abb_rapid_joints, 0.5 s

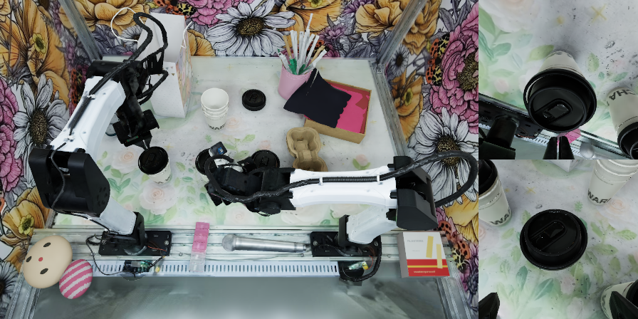R joints 80 85 61 -31 33 33, 152 48 161, 62 38 -69, 57 -82 6, 94. L joints -6 87 82 -91 4 -36, 230 268 181, -12 -6 -99, 49 -87 -1, 5. Camera -183 24 889, 46 -2 -89, 0 -100 2
T_ROB_R: MoveAbsJ [80.4,85.2,61.1,-30.7,33.0,33.0], vmax, fine, tool0;
T_ROB_R: g_MoveTo 93.8;
T_ROB_L: MoveAbsJ [-6.0,87.5,81.8,-90.7,4.1,-35.5], vmax, fine, tool0;
T_ROB_L: g_MoveTo 4.6;

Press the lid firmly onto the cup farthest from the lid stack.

T_ROB_R: MoveAbsJ [89.1,113.9,77.6,-0.3,51.8,29.2], vmax, fine, tool0;
T_ROB_R: g_MoveTo 94.2;
T_ROB_L: MoveAbsJ [-6.2,86.6,80.8,-90.9,5.3,-38.3], vmax, fine, tool0;
T_ROB_L: g_MoveTo 4.8;
